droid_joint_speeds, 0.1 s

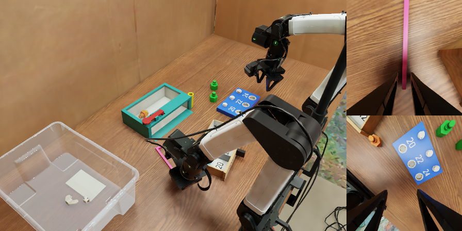R joints -12 78 59 -69 -5 -69, 223 -282 138, 4 8 -100, 84 -55 -1, 59. L joints -3 83 30 -17 6 17, 260 218 15, 31 -12 -94, -35 -94 1, 26. Camera -44 666 779, 46 -60 -66, -79 -61 0

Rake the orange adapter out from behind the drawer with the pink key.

[0.00, 0.00, 0.00, 0.00, 0.00, 0.00, 0.35, 0.02, 0.00, 0.00, -0.01, 0.01, 0.02, 0.71]
